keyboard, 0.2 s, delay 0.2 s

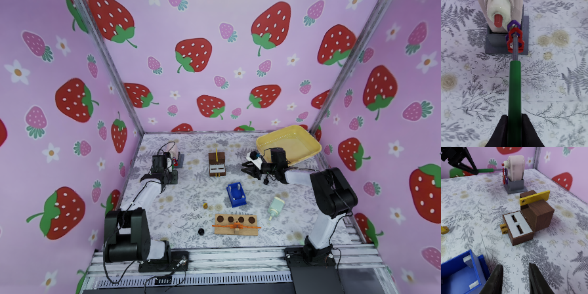R 124 791 522, -89 35 28, 30 0 95, 27. L -250 805 478, -2 82 57, 100 1 3, 13. Camera 911, 0 77 64, 100 0 0

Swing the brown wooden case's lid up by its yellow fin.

L> s2 x13
